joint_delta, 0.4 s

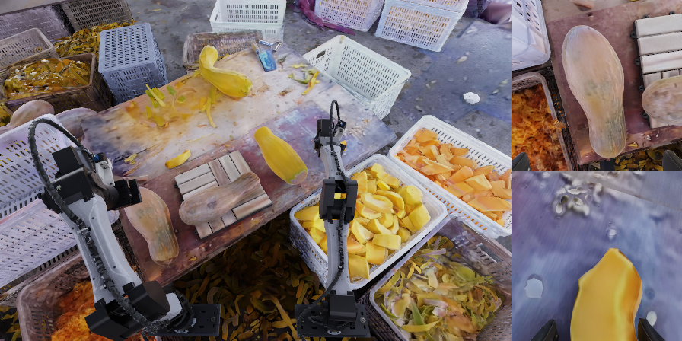R joints -3 162 147 -38 28 25, 651 -333 16, 50 -49 -71, -63 -77 10, 58. L joints 33 81 98 -82 5 11, 257 367 294, 40 15 -91, 35 -94 0, 93. Camera -80 -22 927, 56 3 -83, 1 -100 -3

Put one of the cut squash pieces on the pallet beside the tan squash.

R498512511495497498485
